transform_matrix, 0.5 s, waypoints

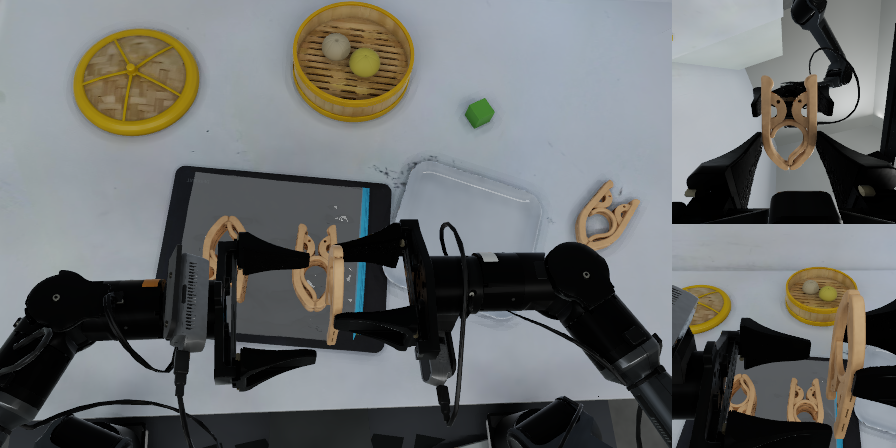R 140 -15 355, 0 100 4, -96 -1 27, 68. L 128 29 330, 3 -100 -7, 97 4 -25, 99. Camera 3 26 901, 34 -6 -94, -3 -100 5
right matrix: -0.269 -0.963 -0.001 0.140 0.042 -0.013 0.999 -0.015 -0.962 0.268 0.044 0.355; gripper: 0.068
left matrix: -0.252 0.967 0.026 0.128 0.062 0.043 -0.997 0.029 -0.966 -0.250 -0.070 0.330; gripper: 0.099

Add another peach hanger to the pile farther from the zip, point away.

right matrix: -0.255 -0.967 -0.007 0.139 0.033 -0.016 0.999 -0.016 -0.966 0.255 0.036 0.357; gripper: 0.062
left matrix: -0.258 0.966 0.020 0.126 0.065 0.038 -0.997 0.030 -0.964 -0.256 -0.073 0.330; gripper: 0.100
